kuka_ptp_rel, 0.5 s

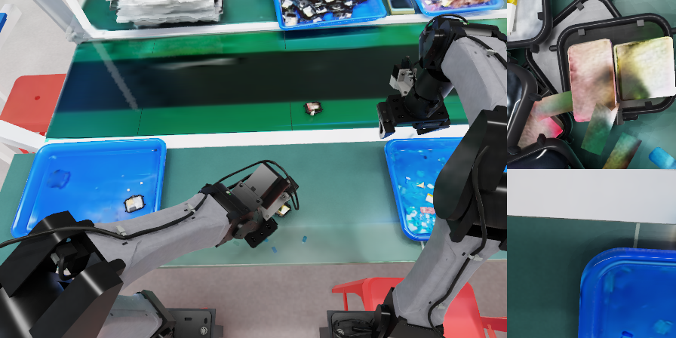R joints -10 116 101 -72 1 -15, 393 -286 109, 4 0 -100, 8 -100 1, 80. L joints -44 86 41 -26 -5 8, 222 28 22, 28 -15 -95, -77 -63 -13, 37. Camera -3 0 702, 46 5 -89, 2 -100 -5

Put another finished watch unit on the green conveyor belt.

R: PTP_REL {A1 -0.16, A2 -0.09, A3 -0.32, A4 -0.17, A5 -0.27, A6 -0.18}
R: GRIP(80.5)
L: PTP_REL {A1 2.09, A2 -6.87, A3 11.69, A4 -18.58, A5 0.82, A6 -5.14}
L: GRIP(31.8)
